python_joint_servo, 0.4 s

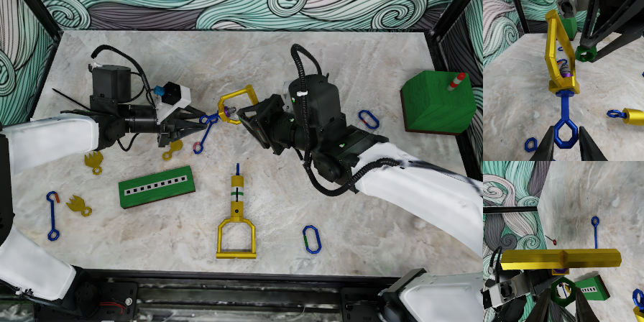R joints 35 88 51 7 -16 78, 339 -11 169, 52 71 -47, -24 -41 -88, 24. L joints -10 102 52 6 60 44, 360 90 128, 20 -92 -33, -98 -18 -8, 24. Camera -2 -18 698, 42 3 -91, 2 -100 -2
right.servo_j([0.613, 1.529, 0.888, 0.124, -0.287, 1.360])
right.gripper.move(0.024)
left.servo_j([-0.182, 1.781, 0.911, 0.111, 1.040, 0.772])
left.gripper.move(0.024)

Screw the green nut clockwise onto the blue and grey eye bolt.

right.servo_j([0.607, 1.578, 0.929, 0.133, -0.271, 1.354])
right.gripper.move(0.000)
left.gripper.move(0.000)
